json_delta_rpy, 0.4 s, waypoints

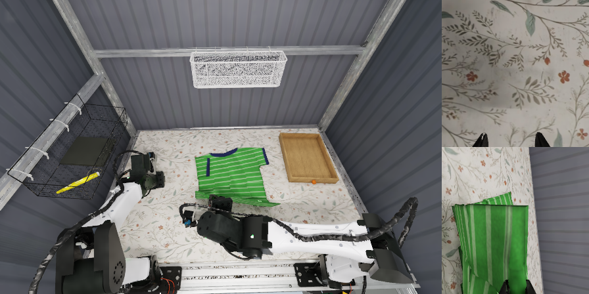R 206 87 207, 83 33 -45, 51 -11 85, 11. L 356 338 89, 57 4 -82, 8 -100 1, 37. Camera -54 60 794, 64 -1 -77, -2 -100 -1

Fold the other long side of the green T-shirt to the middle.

{"right": {"position": {"x": -42.2, "y": 3.8, "z": -62.8}, "rotation": {"roll": -4.0, "pitch": 4.3, "yaw": -0.6}, "grip": 0.00}, "left": {"rotation": {"roll": 0.1, "pitch": 0.0, "yaw": 0.0}}}
